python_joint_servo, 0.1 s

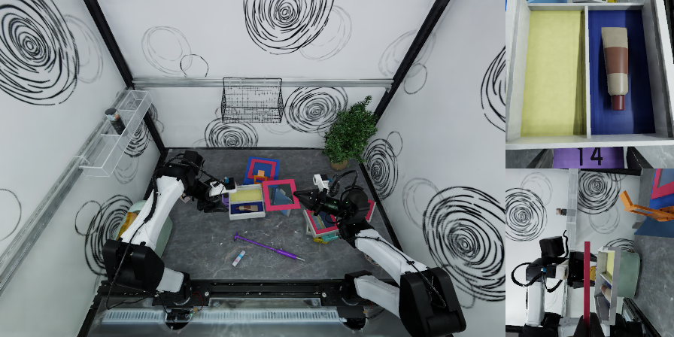R joints 10 65 27 40 -59 88, 272 -109 263, 35 94 2, 7 -1 -100, 4. L joints -11 83 81 -76 35 71, 258 151 227, 5 -58 -81, -100 -9 1, 56. Camera -126 52 888, 64 0 -77, 0 -100 1
right.servo_j([0.169, 1.131, 0.470, 0.704, -1.033, 1.533])
right.gripper.move(0.004)
left.servo_j([-0.189, 1.454, 1.407, -1.324, 0.615, 1.233])
left.gripper.move(0.056)

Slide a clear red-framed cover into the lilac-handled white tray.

right.servo_j([0.177, 1.168, 0.477, 0.705, -1.040, 1.535])
right.gripper.move(0.000)
left.servo_j([-0.189, 1.454, 1.407, -1.324, 0.613, 1.233])
left.gripper.move(0.041)
